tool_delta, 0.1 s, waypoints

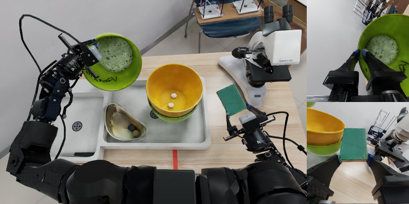R 225 660 278, -26 21 94, 90 -30 32, 55. L -239 490 463, 40 20 89, 40 84 -36, 6. Camera 864, -8 90 43, 100 9 0

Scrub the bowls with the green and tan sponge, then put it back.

R499500500500500500458 L469490484509492484494
